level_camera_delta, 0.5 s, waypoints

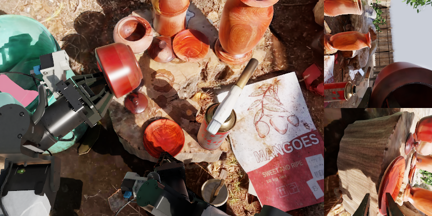R 8 794 162, -17 59 79, -7 -81 59, 25. L -85 519 254, 76 -4 64, -2 -100 -5, 20. Camera 806, 0 94 35, 100 0 0

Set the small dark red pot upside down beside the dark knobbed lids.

R500462478495504504501 L501490495503502500488
